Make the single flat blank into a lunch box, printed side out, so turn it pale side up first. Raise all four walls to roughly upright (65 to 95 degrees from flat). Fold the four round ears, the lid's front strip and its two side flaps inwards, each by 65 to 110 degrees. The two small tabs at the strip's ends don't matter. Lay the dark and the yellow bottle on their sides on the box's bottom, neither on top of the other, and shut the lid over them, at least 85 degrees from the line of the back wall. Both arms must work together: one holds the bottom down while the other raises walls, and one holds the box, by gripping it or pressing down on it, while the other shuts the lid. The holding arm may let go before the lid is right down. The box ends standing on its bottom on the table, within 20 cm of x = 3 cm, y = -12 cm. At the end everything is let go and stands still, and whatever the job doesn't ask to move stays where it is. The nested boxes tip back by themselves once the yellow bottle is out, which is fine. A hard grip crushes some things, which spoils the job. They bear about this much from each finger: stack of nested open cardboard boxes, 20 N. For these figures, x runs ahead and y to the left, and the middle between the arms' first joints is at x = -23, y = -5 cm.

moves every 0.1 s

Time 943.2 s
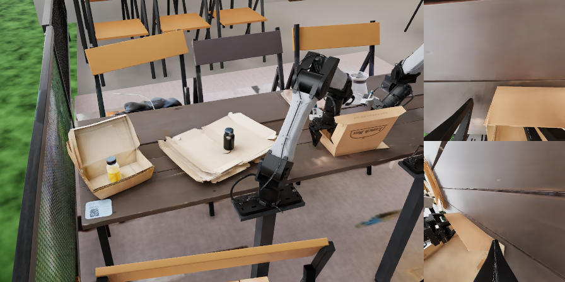C535 R649701568436574479571567520000 L601704542495600498596505527073

R502498476503501500500 L470528476488500514500
R500498474502502500500 L470528476488500514500
R494498475502502500500 L470528476488501514500
R488498479502502500500 L470528476488501514500
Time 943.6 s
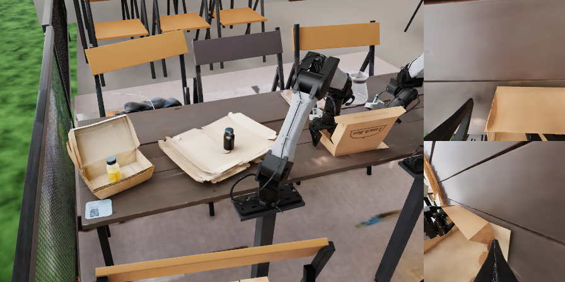C535 R650701559436574480572567518000 L601704542495600498596505527073

R484498485503501501500 L470528476488501514500
R483499489 L470528475488500514500
R488501492502501500500 L471528475488500514500
R493503493501500498500 L471528475488501514500
